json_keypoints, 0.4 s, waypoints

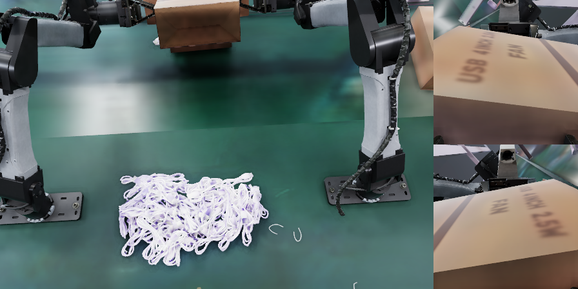R 462 -114 191, -4 100 -1, 76 2 -65, 88. L 460 100 178, 2 -100 -1, -76 -2 65, 85. Camera -235 -30 809, 43 -1 -90, -6 -100 -2
{"right": {"points": [467.2, -234.3, 192.7, 421.4, -115.6, 226.1, 503.4, -113.3, 155.9]}, "left": {"points": [457.8, 219.6, 179.8, 420.0, 98.4, 212.1, 500.0, 100.8, 144.2]}}

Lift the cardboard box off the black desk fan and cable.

{"right": {"points": [432.8, -217.2, 204.4, 396.4, -97.3, 244.1, 465.5, -97.1, 162.1]}, "left": {"points": [432.9, 213.6, 194.6, 397.0, 94.0, 234.6, 465.6, 93.2, 154.2]}}
